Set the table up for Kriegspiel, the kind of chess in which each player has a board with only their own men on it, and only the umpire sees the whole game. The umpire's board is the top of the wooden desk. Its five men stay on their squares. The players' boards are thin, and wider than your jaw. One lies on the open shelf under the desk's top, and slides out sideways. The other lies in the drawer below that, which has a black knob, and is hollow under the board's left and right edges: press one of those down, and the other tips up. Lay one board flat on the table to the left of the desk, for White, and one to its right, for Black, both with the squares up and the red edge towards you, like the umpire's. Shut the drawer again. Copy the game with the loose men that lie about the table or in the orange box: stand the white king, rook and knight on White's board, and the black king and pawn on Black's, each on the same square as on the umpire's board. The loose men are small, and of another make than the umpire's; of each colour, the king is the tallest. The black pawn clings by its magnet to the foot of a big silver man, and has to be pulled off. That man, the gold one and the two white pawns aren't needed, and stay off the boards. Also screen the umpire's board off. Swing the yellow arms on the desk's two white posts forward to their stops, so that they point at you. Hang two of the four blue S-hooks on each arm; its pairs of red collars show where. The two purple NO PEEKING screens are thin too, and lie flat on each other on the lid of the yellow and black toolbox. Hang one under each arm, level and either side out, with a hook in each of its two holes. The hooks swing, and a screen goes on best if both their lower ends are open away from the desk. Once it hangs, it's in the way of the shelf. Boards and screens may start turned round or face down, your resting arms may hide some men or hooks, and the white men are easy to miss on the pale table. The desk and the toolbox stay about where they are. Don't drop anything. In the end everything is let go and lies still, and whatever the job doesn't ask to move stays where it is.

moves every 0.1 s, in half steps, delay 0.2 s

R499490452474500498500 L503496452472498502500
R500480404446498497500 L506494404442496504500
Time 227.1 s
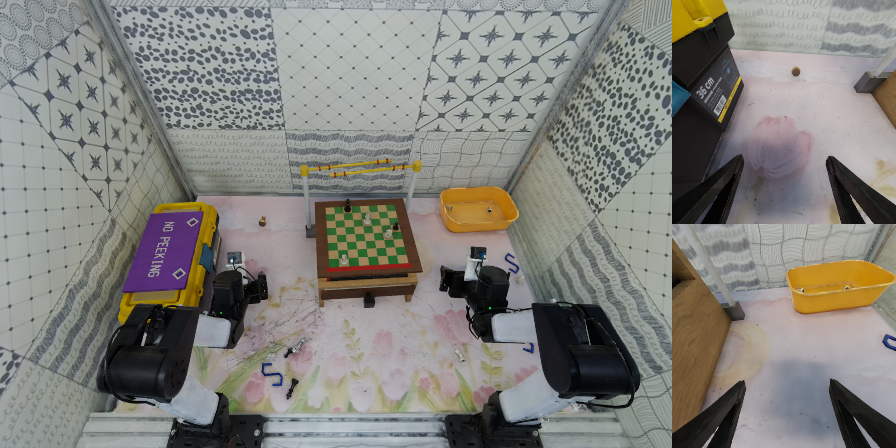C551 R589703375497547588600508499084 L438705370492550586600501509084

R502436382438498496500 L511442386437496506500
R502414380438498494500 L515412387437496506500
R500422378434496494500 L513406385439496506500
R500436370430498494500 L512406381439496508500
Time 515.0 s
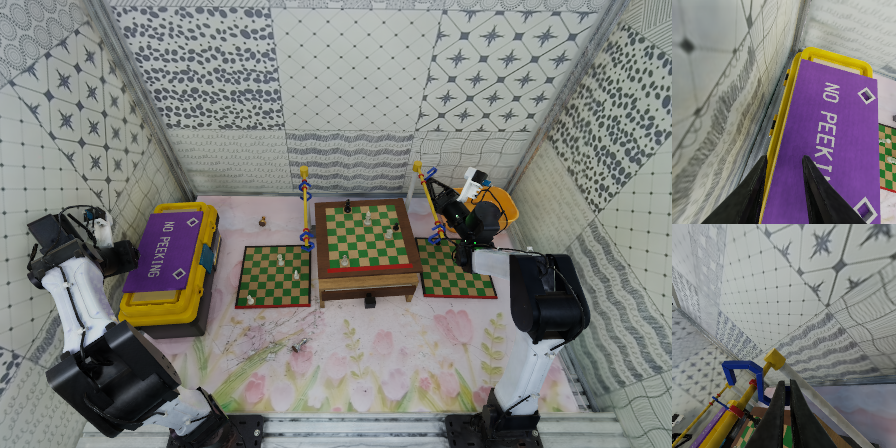C551 R563653415451482586555569546004 L380663358487576563595492529035

R487510491
R488508493
R488512493
R486514493502498500496
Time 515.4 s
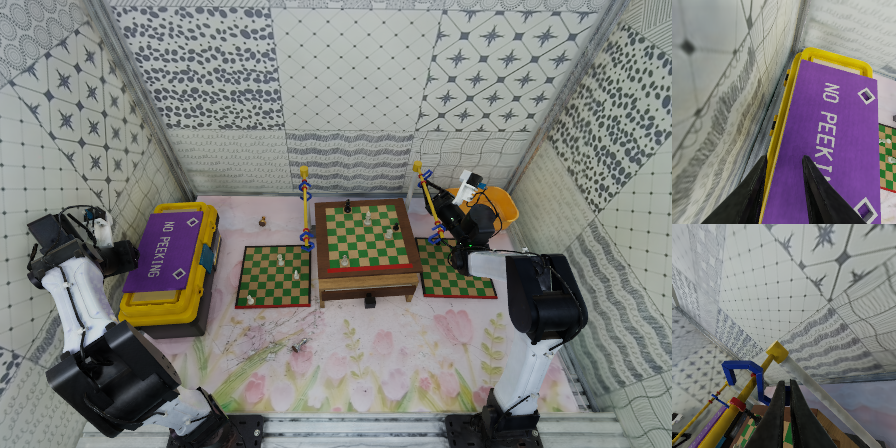C551 R560655414451482586556569546004 L380663358487576564595492529035

R490518495
R494520500
R498512500
R498506498
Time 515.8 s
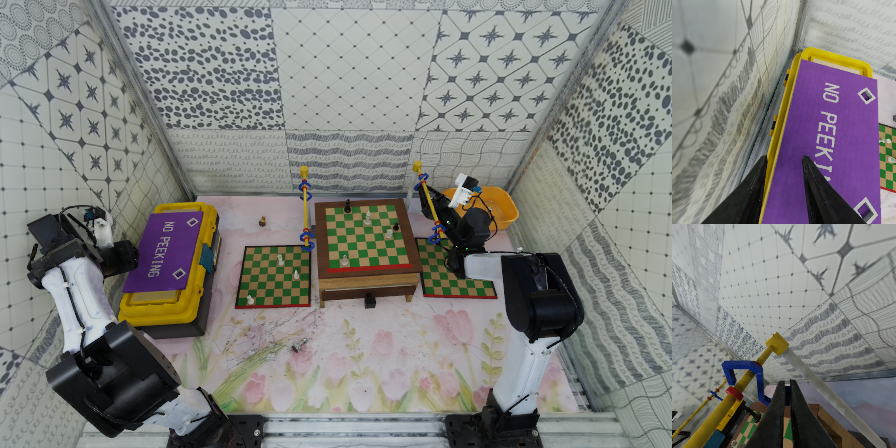C551 R558657413451482585555569546004 L380663358487576563595492529035

hold
hold
hold
hold
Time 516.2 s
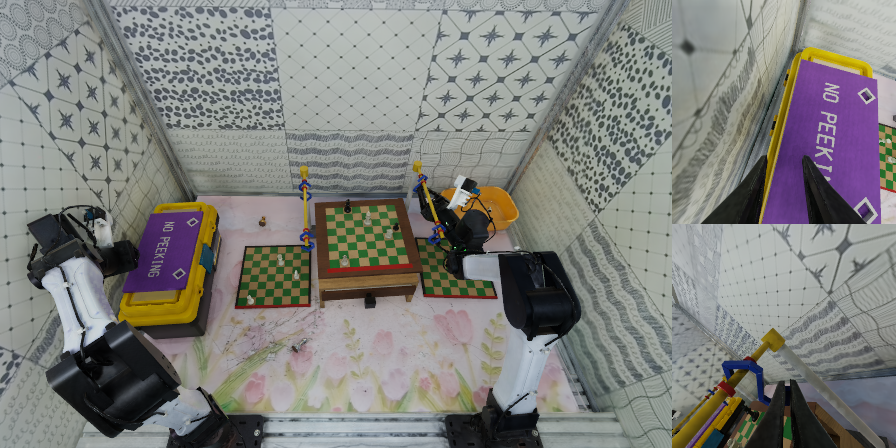C551 R558659413451482585555569546004 L380663358487576563595492529035

hold
hold
hold
hold
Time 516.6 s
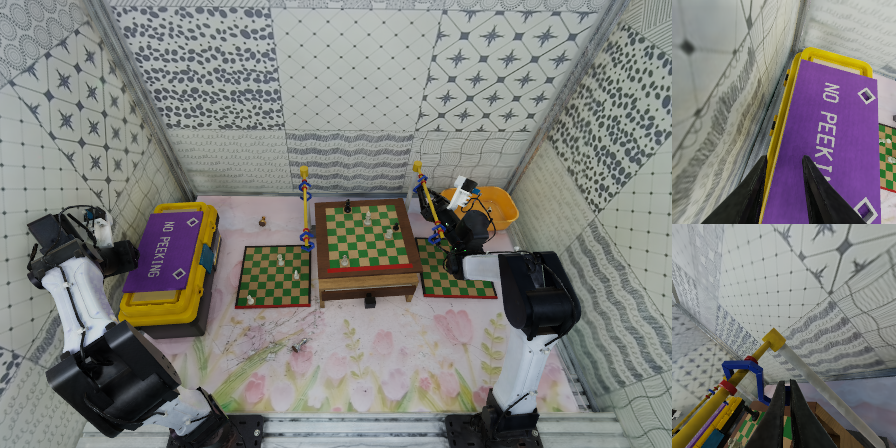C551 R558659413451482585555569547004 L380663358487576563595492529035

hold
R500502500498500500514 L498510502502500502500
R500502500498500500513 L496518504504500504500
R500500500498500500511 L496524502
L496518500
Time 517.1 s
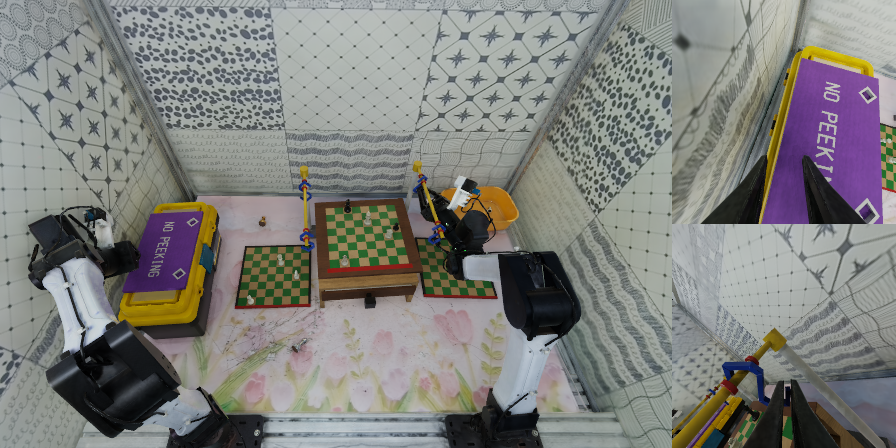C551 R558659413451481585555569547011 L380665358488576563595492529035

R511494481502500500500 L496508500504500504500
R523488461506498500500 L498506498502498502500
R529496454502500500500 L498502496
R533496454500500500500 L500502494
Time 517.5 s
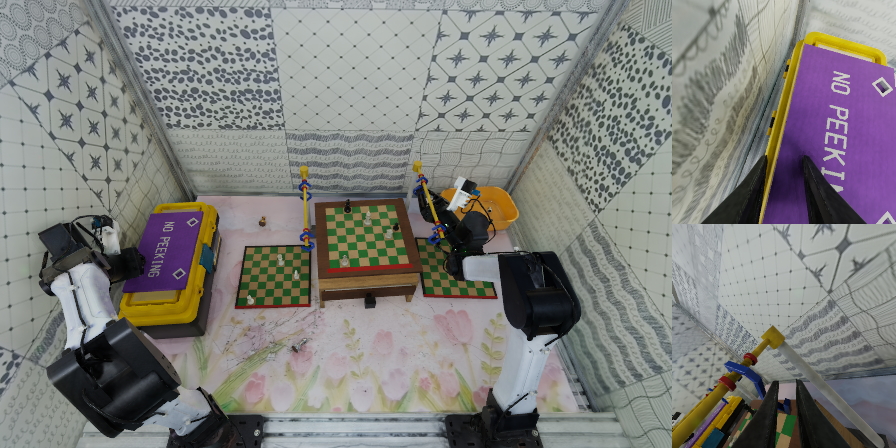C551 R558660412451482585555569546016 L380670358488576563596492528035

R528488472 L501502492
R517478483 L501502492
R507468490508498503500 L513500491498496502500
R505466492508498503500 L525496492500494502500
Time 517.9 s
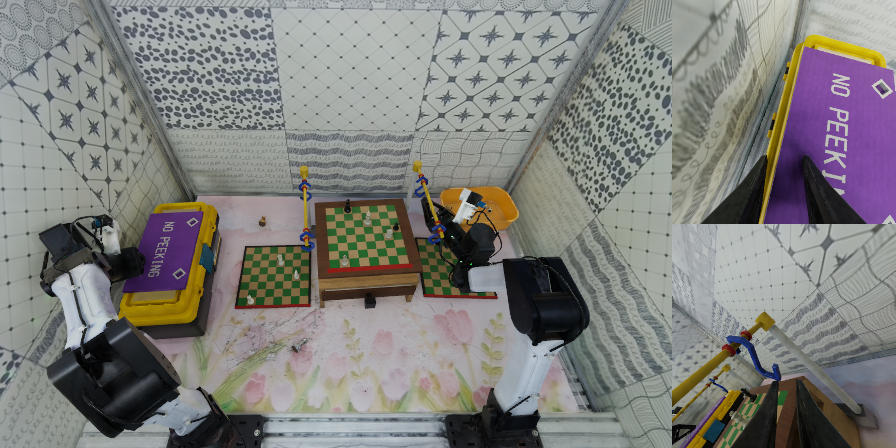C551 R562665406452486587556571543017 L380670359488576564596492528035

R503466492508498503500 L537498492498494502500
R505466492508498503500 L541498493496494500500
R503470492506498502500 L538498494496492500500
R504478494 L539498492498492500500
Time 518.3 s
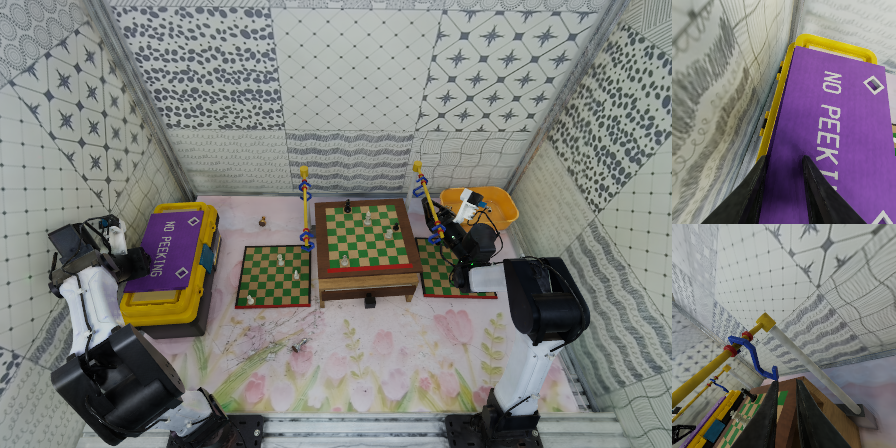C551 R562664406452485586556570544017 L384670359488575565596493527035

R502490498 L539498490498492500500
L539498490498492500500
R500506502 L538500494496494498500
R500506502 L540502495496496498500
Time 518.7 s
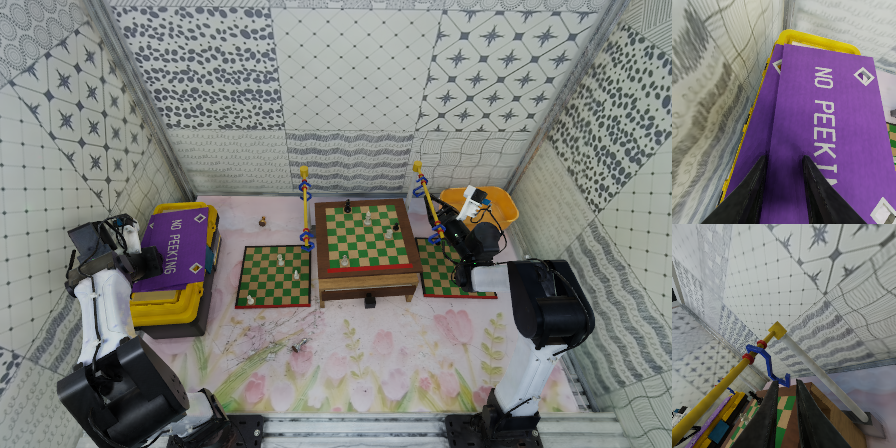C551 R562660405451482585555569546017 L391670359487575565596493527035

R500506502 L524502494
R500506502 L513502489496494500500
R500506502 L501500488496494500500
R500506502 L499502488496494500500
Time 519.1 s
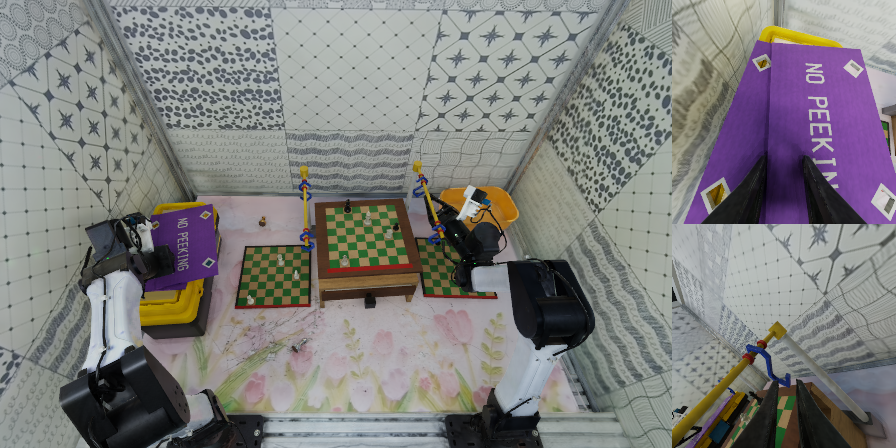C551 R562660405451482585555570546017 L397670360489575565596492526035

R500506502 L499490482494494498500
R500506502 L502482476490496495500
R500506502 L495464482494496498500
R500506502 L487446491500496502500
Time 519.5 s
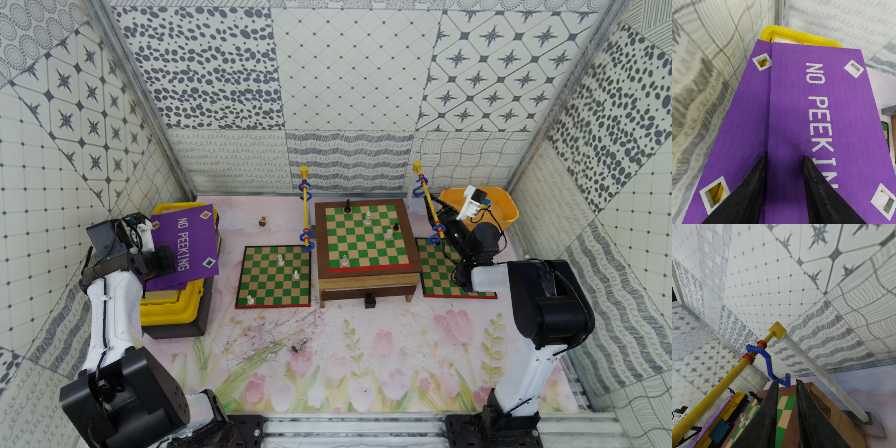C551 R562660405451482585555570546017 L397670360489576564596492527035

R500506502 L484450499504496504500
R500504502 L486462501504496504500
R500504502 L488478499
L488480499
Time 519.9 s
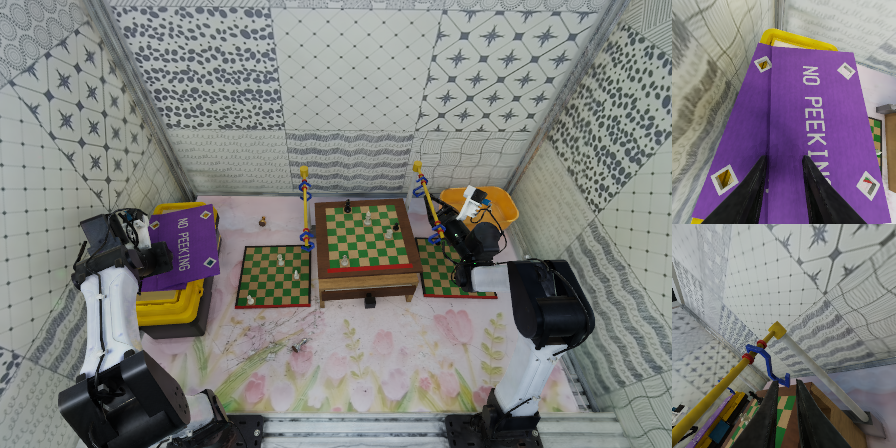C551 R562660405451482585555570546017 L398666359490577563596491527035

L488478501504496504500
L486478501504496504500
L488480501504496504500
L490486501
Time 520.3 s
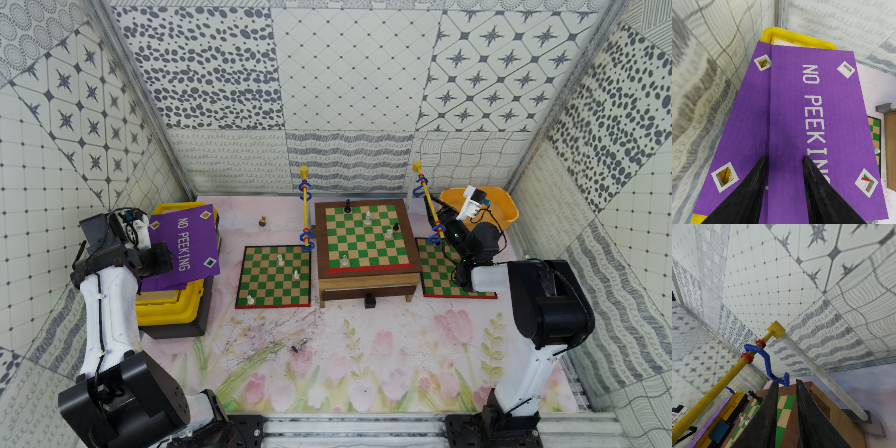C551 R562660405451482585555570546017 L398665359490577562596491527035

L494494500
L496498500
L498498498
hold
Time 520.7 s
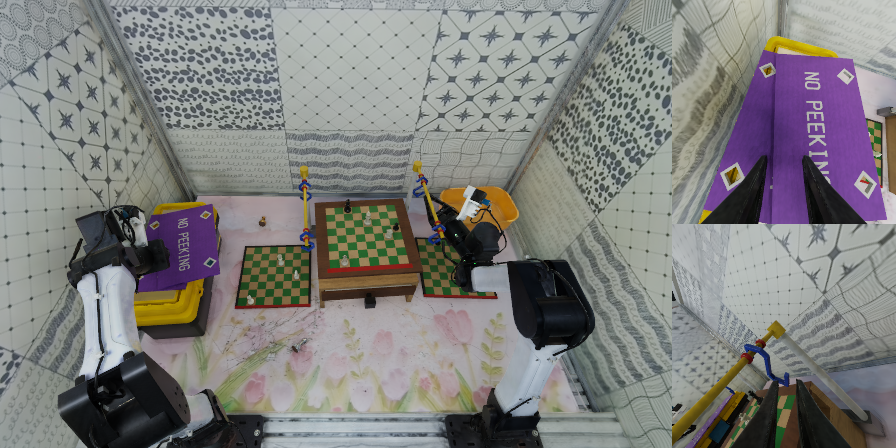C551 R562660405451482585555570546017 L397663359488577563596492528035

hold
hold
L500478504506494532486
L499458508510488563486
L527448512513490585492
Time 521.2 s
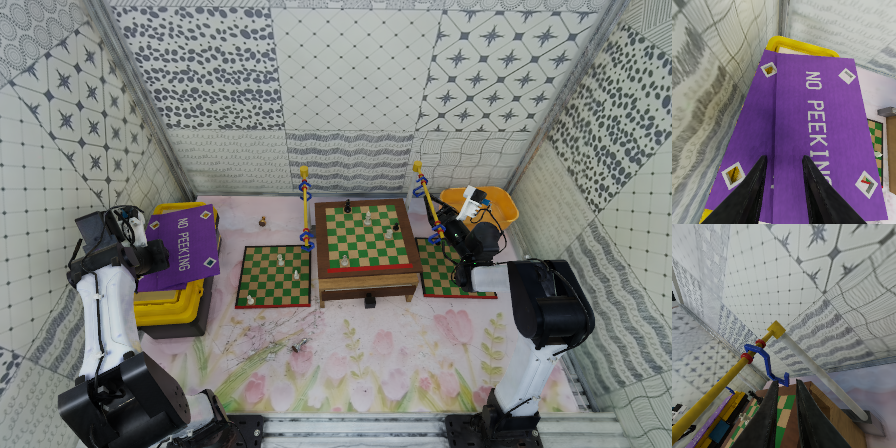C551 R562660405451482585555570546017 L396663359486577563595493529032

L547450513514492593500
L557464510514492593500
L562472504514490591500
L566470496516490589500
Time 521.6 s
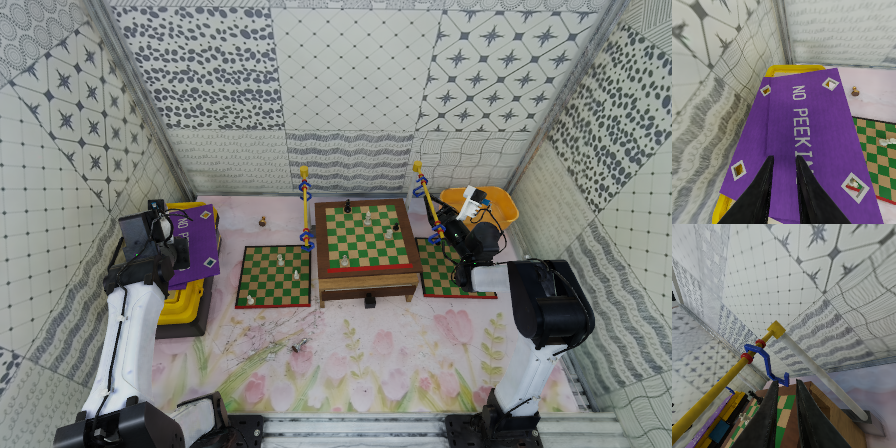C551 R562660405451482585555570546017 L406657360463563568593526527022

L569464492518490587500
L569470480519488585500
L572478471519486583500
L563500454511484579500
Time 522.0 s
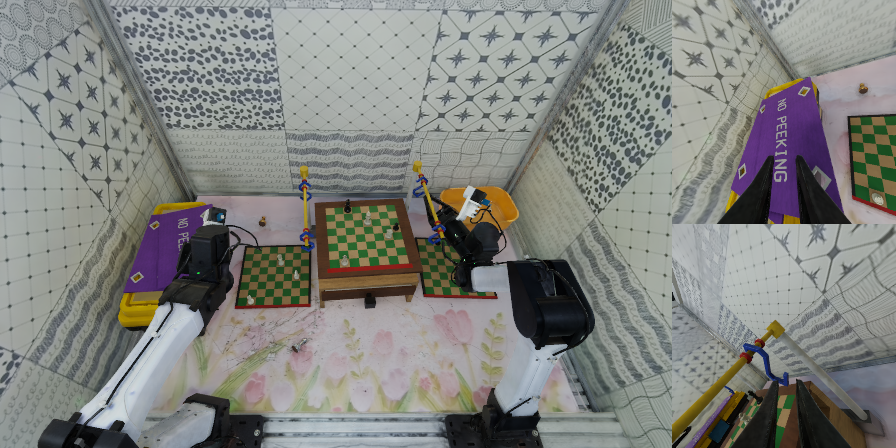C551 R562660405451483586555570546017 L423656361446539574575561523022

L554518441505482574500
L530534436491486572500
L516540431484490569500
L478544438468486568500
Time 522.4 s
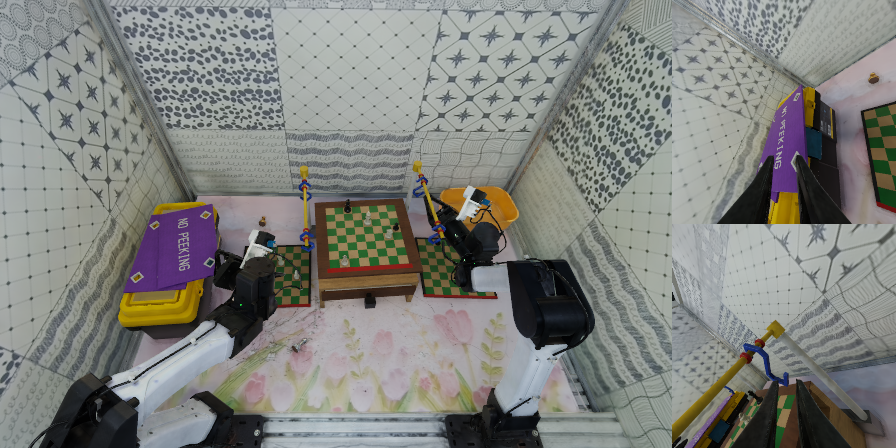C551 R562660405451483586555570546017 L437661357437513576544587522022

L449554447453482569500
L438540466460482556500
L443512490478486535500
L466486500497494514500
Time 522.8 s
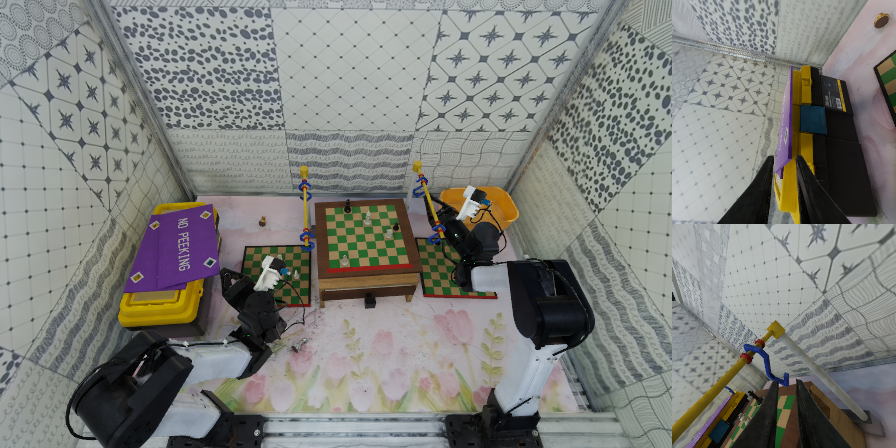C551 R562660405451482585555570546017 L435672350430504572510599505022

L486490499502502506500
L502496500500506504500
L504502500498506504500
L504506500498506504500
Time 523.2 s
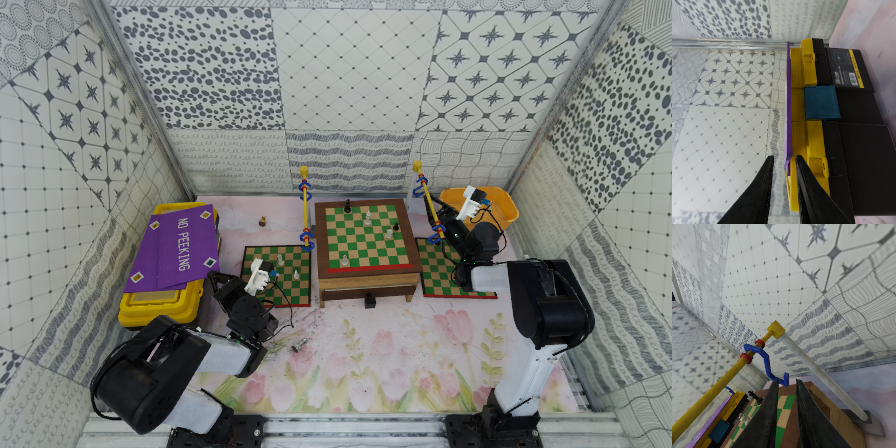C551 R562660405451482585555570546017 L429671349425501566501600500022

L504506500498506502500
L502506498498506502500
L502508498
L500506498
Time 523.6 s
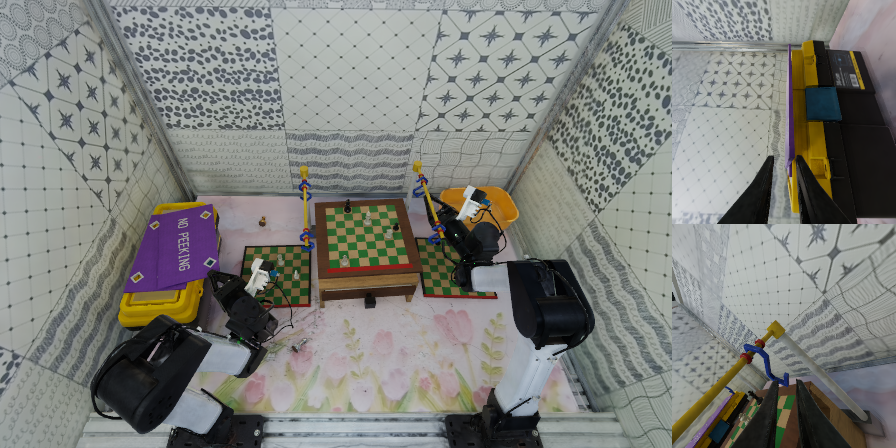C551 R562660405451482585555570546017 L429671349426500567500600500022

hold
hold
hold
L491502515500504500500
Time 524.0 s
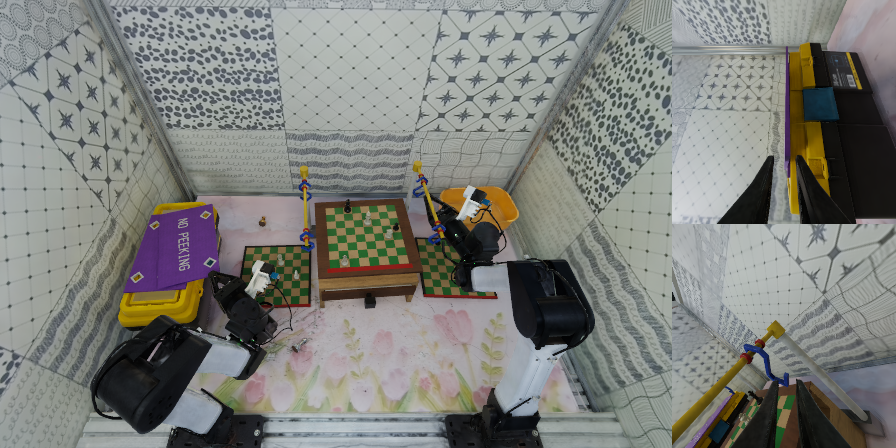C551 R562660405451482585555570546017 L429672349427500568499600499022

L484506535500510500500
L469504538500504500500
L464498536502498498500
L480494527
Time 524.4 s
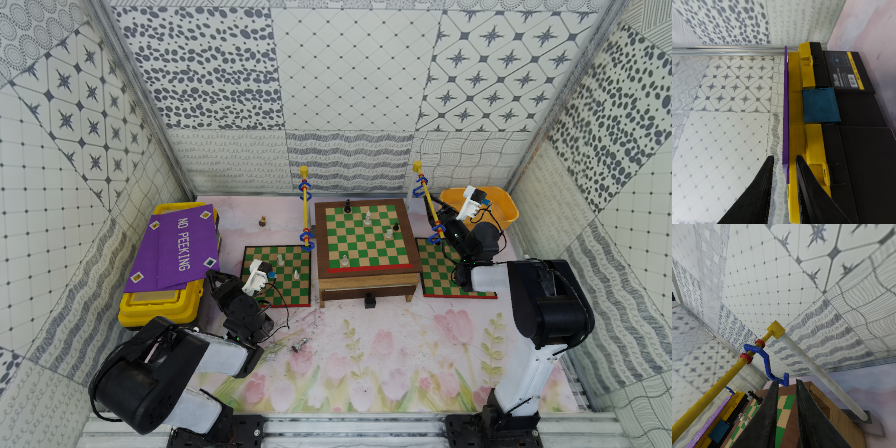C551 R562660405451482585555570546017 L426672351427500569499600498022

L495494520
L503498514
L503498512
L503496510
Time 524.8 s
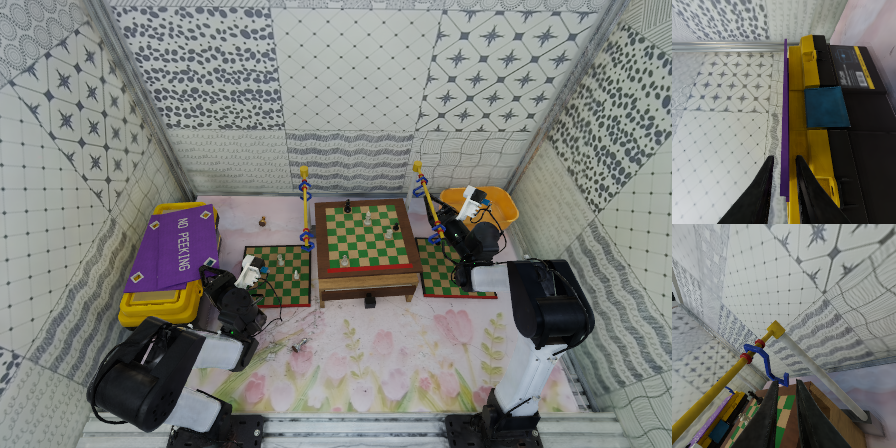C551 R562660405451482585555570546017 L423672353427500568499600499022

L501496510
L501496508
L500498504
hold
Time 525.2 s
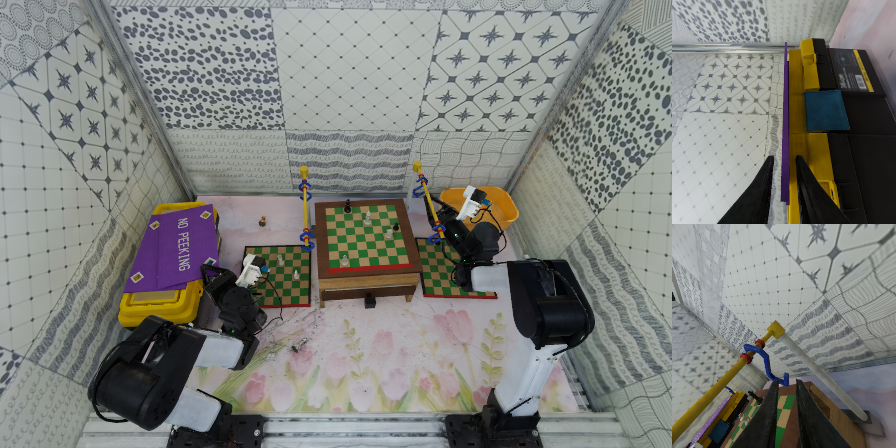C551 R562660405451482585555570546017 L423672355427500568500600499022

hold
hold
L500498500500500500478
L500498500500500500478
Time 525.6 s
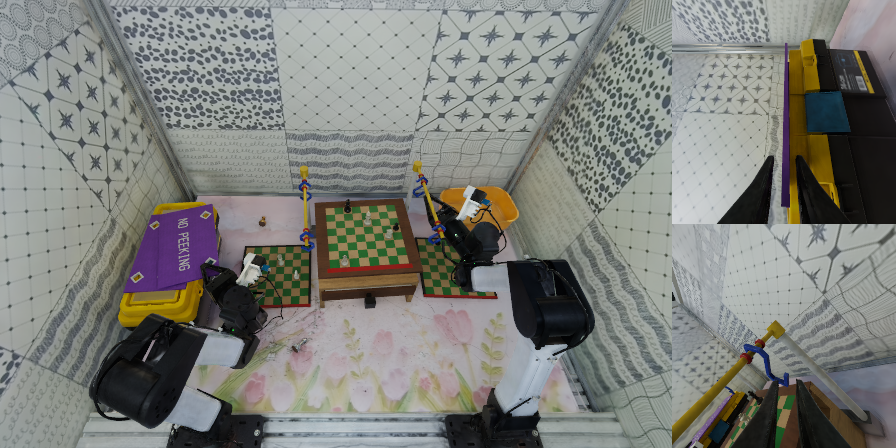C551 R562660405451482585555570546017 L423672355427500568500600499022

L500498500500500500493
hold
hold
hold
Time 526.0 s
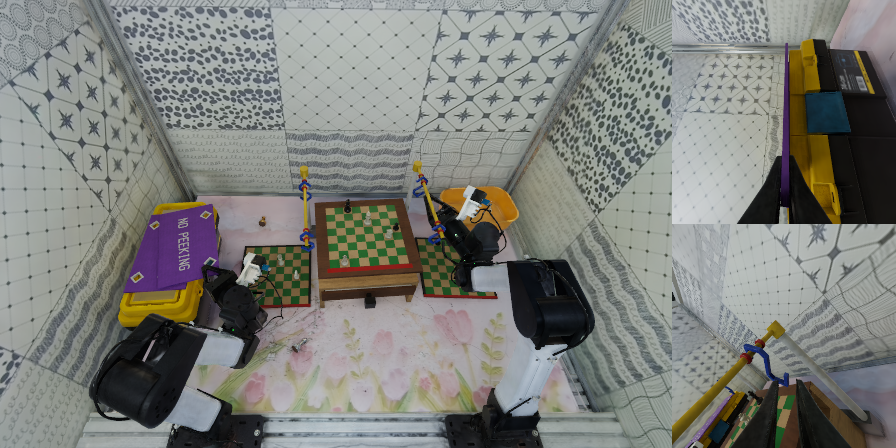C551 R562660405451482585555570546017 L423672355427500568500600499005

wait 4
R497504486511484485500 L500490498490500505496
R492508473518466467500 L500482496479500509496
R499510460533456448500 L510478497486504493496
R503506448546450437500 L520480499495508478496
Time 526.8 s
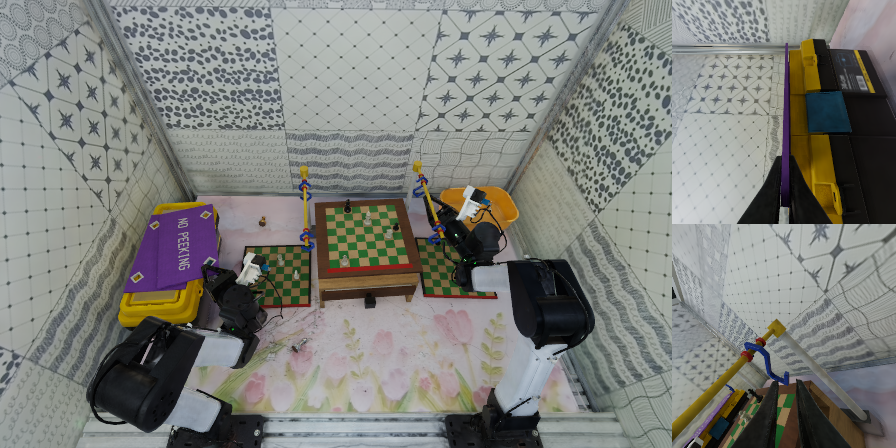C551 R562661405448483584556568548017 L423671355427501568499600498005

R500508442551446431500 L548476501507514454496
R496516442551446431500 L576472501512520441496
R495516448550450437500 L600468504521526423496
R499520456546454443500 L606476503526524413496
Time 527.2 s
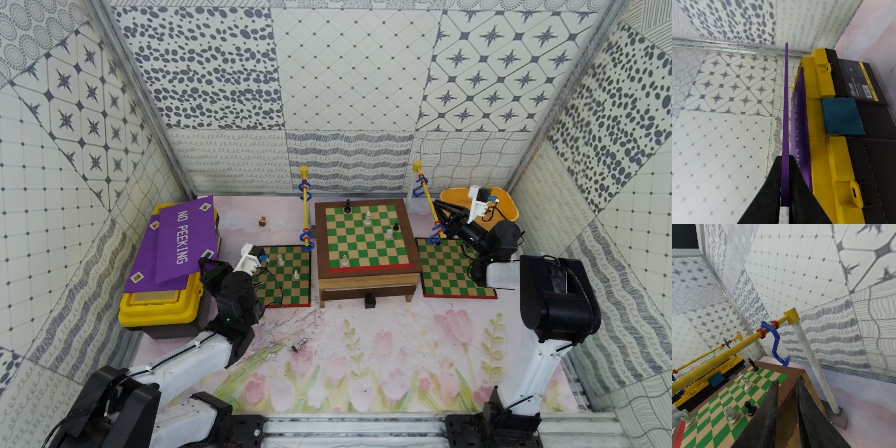C551 R566661400428486568559539571017 L426662355431507572513599503005

R504516470533468460500 L606510501520520407496
R507510482522480473500 L608532501514518403496
R505510490509490487500 L604546501508514400496
R500510494502494494500 L606550499505510398496
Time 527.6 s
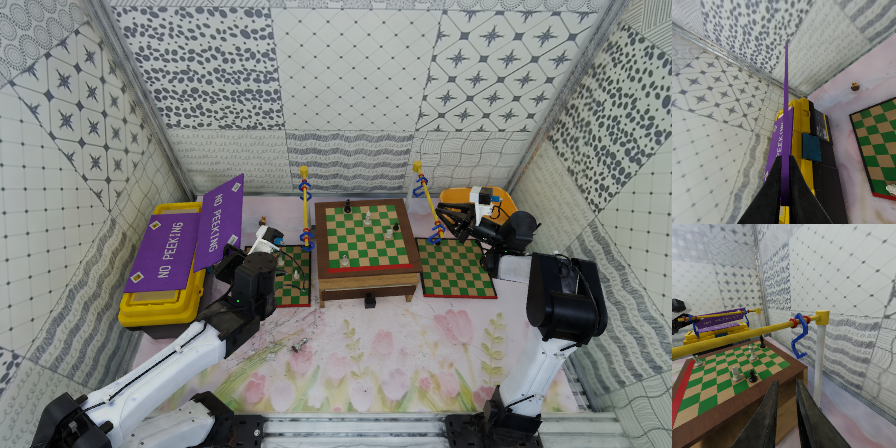C551 R568660396414493550550505587017 L444653357450521584555583512005

R500510496 L608544497503508396496
R500508498 L612538499501504394496
R502508500 L606530501498502404496
R502508500 L602522503496502412496
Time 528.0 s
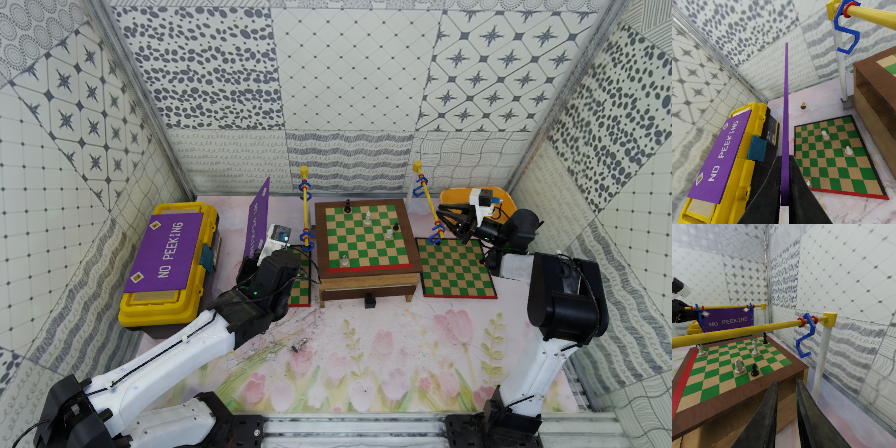C551 R568661395412494547547498588017 L460658357471538588588547509005

R502508500 L576512503496500436496
R502506500 L554500505499498456496
R502504500 L532496504500498474496
L520496503501500486496
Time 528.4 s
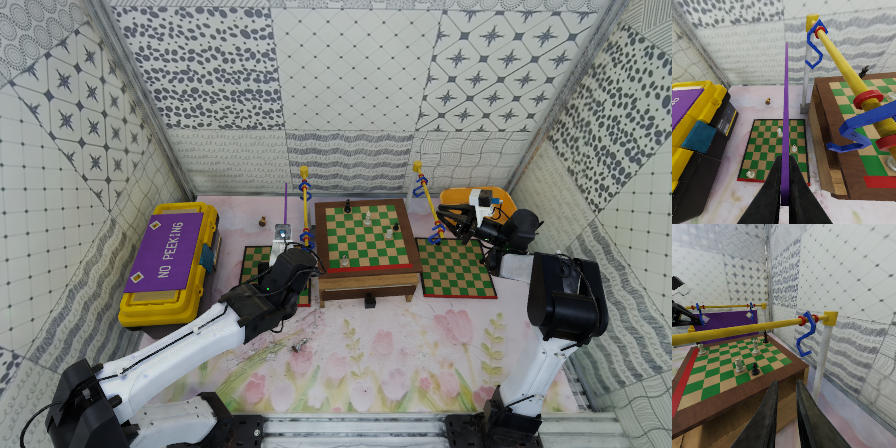C551 R568661395412495546546499589017 L472661358489548587599509507005

L514498503
L512498503
L510496503
L508496503
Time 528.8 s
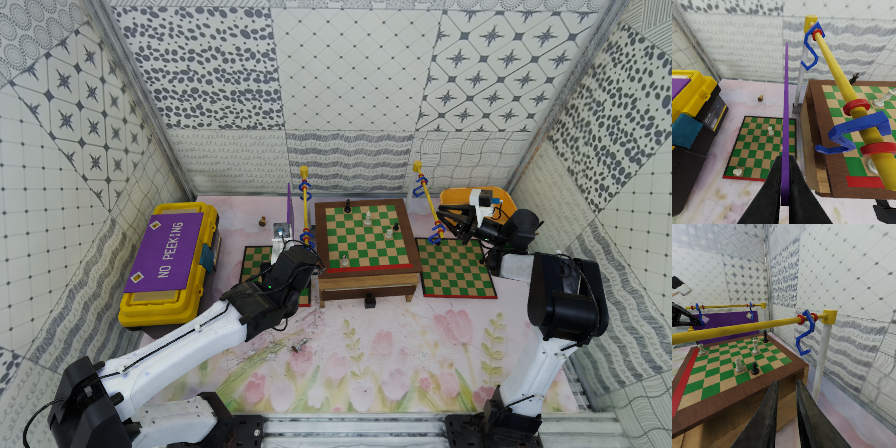C551 R568661395412495546547500588017 L475661358493549587600500508005

L508496503
L506496502
L504494504
L502492504
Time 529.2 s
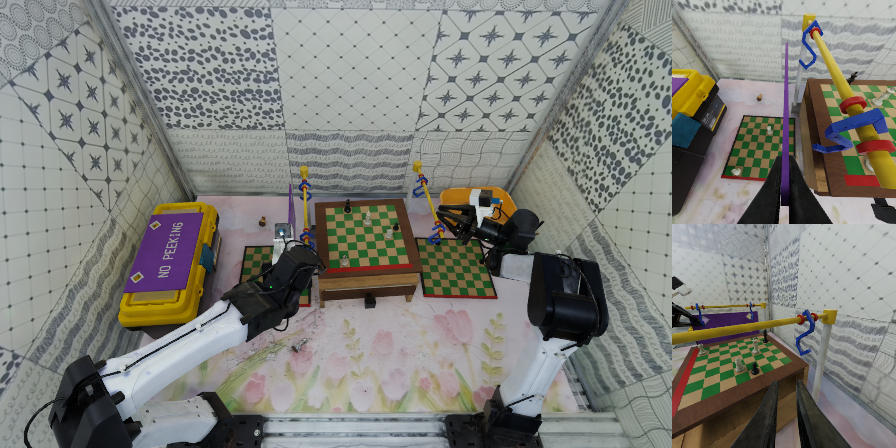C551 R568661395412495546547500588017 L475662358494550587600500507005

L500492504
L498496502
hold
hold
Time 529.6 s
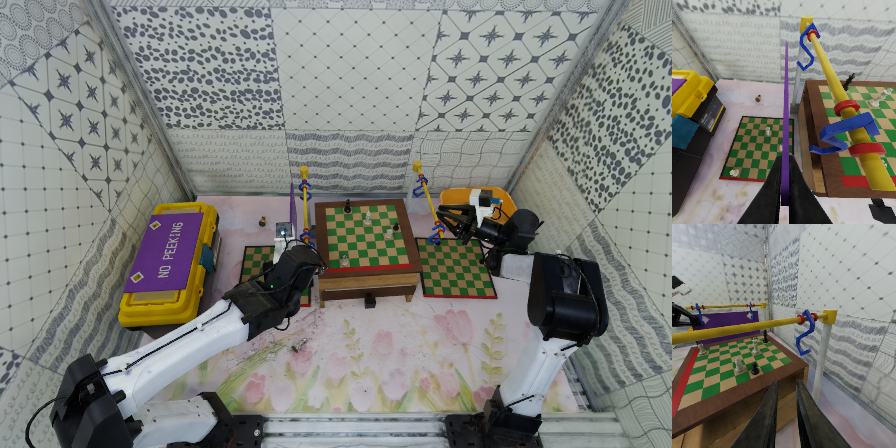C551 R568661395412495546547500589017 L476661358494549587600500507005

hold
hold
hold
hold
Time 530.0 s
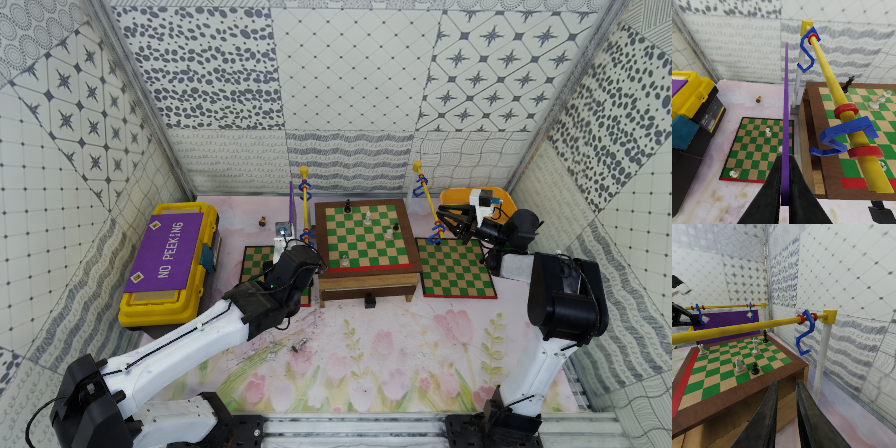C551 R568661395412495546547500589017 L476661358494548587600499508005

hold
L506504498500498502496
L512504499500496504496
L520502501
L524496504500498500496
L514490503
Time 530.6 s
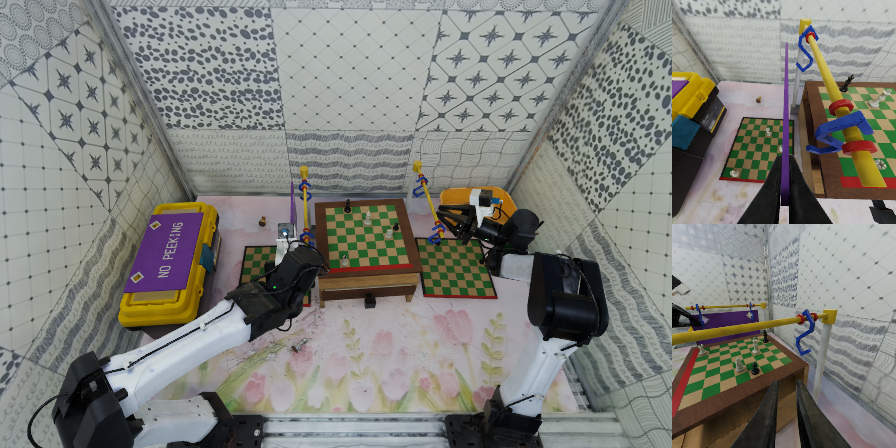C551 R568661395412495546547500589017 L477661358493548587600501508005

L504492500
L504498500
L508502501498496500496
L516500501
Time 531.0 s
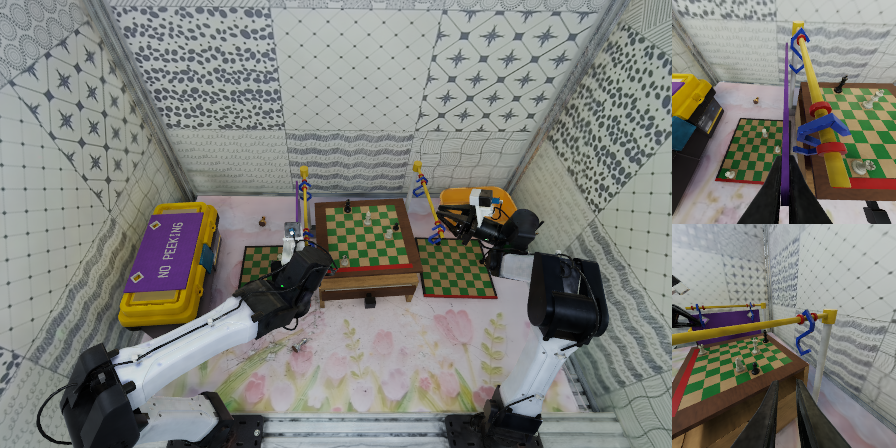C551 R568661395412495546547500589017 L480661359493547588600501508005

L518498501
L510498501
hold
L498500500
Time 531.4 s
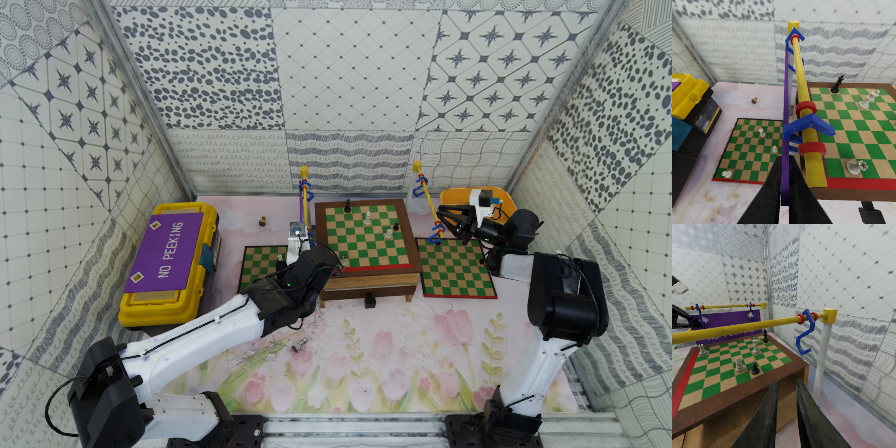C551 R568662395412495547547500589017 L483661359493547588600501508005

L500502502498498498496
L502504502
L502506500
L502508500
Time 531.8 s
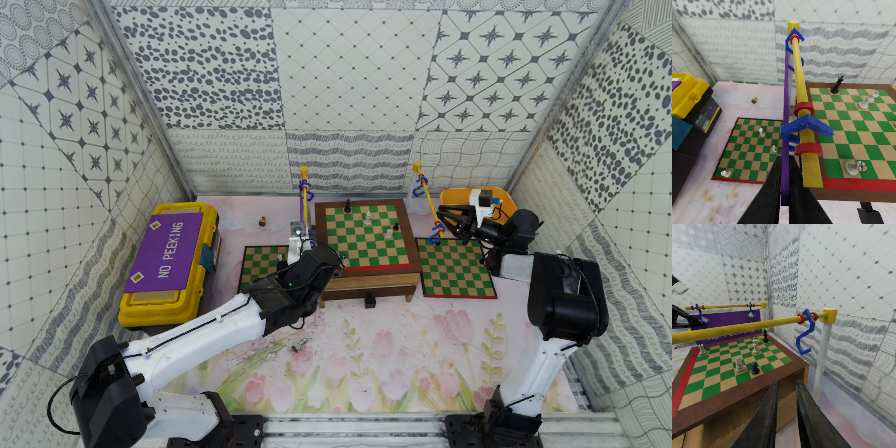C551 R568662395412495547547500589017 L483661359492548588600501509005

L500508500
L500510500
L500514500
L500514500
L500514500
L500514500
L500514500
L500514498
